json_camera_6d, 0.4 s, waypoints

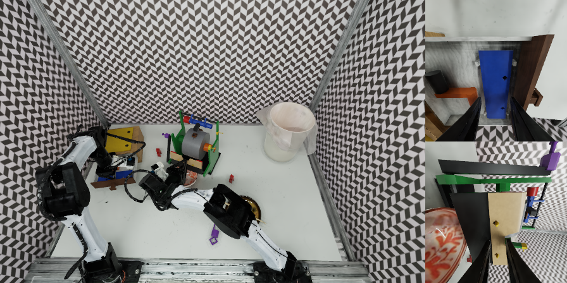R -121 98 891, 38 -63 68, 4 -72 -69, 25. L -444 143 930, 1 63 77, 15 76 -63, 48. Camera 887, -1 -63 -78
{"right": {"position": [-0.121, 0.098, 0.891], "rotation": [-0.926, -0.284, 0.250, 0.036, -0.724, -0.689], "gripper": 0.025}, "left": {"position": [-0.444, 0.143, 0.930], "rotation": [0.989, -0.118, 0.086, 0.146, 0.764, -0.629], "gripper": 0.048}}

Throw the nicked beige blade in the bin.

{"right": {"position": [-0.122, 0.097, 0.892], "rotation": [-0.925, -0.293, 0.241, 0.048, -0.720, -0.692], "gripper": 0.012}, "left": {"position": [-0.444, 0.143, 0.930], "rotation": [0.989, -0.118, 0.086, 0.146, 0.764, -0.629], "gripper": 0.048}}
